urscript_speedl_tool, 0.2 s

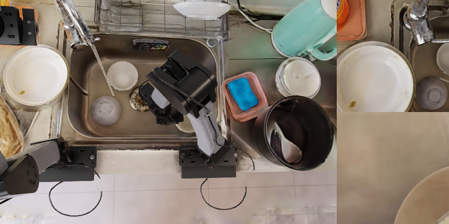R 144 982 157, 34 94 -1, 94 -34 5, 6. L -270 532 274, 0 90 44, 100 0 1, 92. Camera 1049, 12 98 18, 99 -12 0

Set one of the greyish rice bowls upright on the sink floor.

speedl(in_tool([-0.008, -0.013, 0.050, -0.03, -0.05, 0.03]), a=5) # right
rq_move(255) # right
speedl(in_tool([0.000, 0.000, 0.000, 0.00, 0.00, 0.00]), a=5) # left
rq_move(0) # left
